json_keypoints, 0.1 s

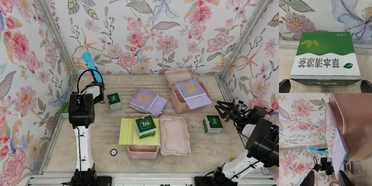R 373 -376 165, 78 62 -11, -9 -6 -99, 33. L 420 467 62, -9 87 -49, 100 9 -3, 92. Camera -128 67 886, 63 0 -78, 0 -100 0
{"right": {"points": [279.0, -450.3, 178.1, 375.0, -374.7, 191.8, 370.2, -377.8, 138.8]}, "left": {"points": [430.8, 362.9, 121.4, 475.7, 471.7, 60.4, 363.8, 461.9, 64.3]}}

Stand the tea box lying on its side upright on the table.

{"right": {"points": [279.0, -450.3, 178.2, 375.0, -374.7, 191.8, 370.2, -377.9, 139.0]}, "left": {"points": [428.9, 376.9, 111.1, 474.9, 485.6, 50.9, 362.9, 476.5, 53.6]}}
